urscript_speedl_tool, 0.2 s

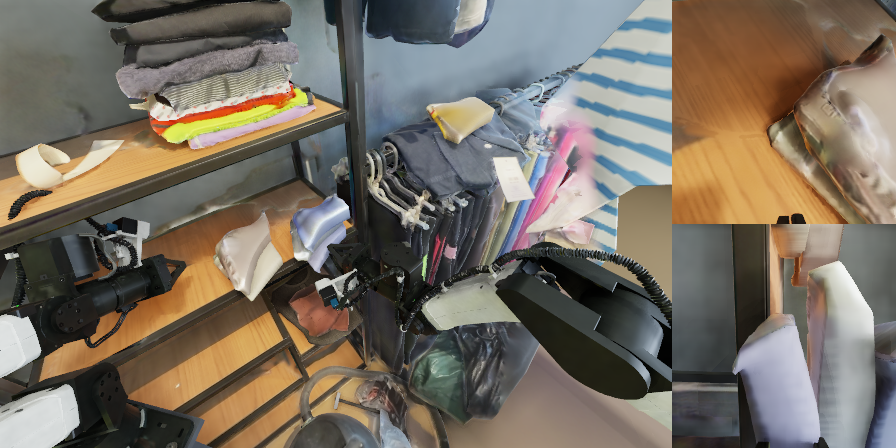R -56 463 419, -75 2 66, -2 -100 1, 19. L -365 393 345, 19 54 82, 95 -32 -1, 2. Camera 477, -7 67 74, 99 11 0

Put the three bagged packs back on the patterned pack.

speedl(in_tool([0.002, -0.002, -0.001, 0.00, 0.00, 0.00]), a=5) # right
rq_move(255) # right
speedl(in_tool([0.000, 0.000, 0.000, 0.00, 0.00, 0.00]), a=5) # left
rq_move(252) # left
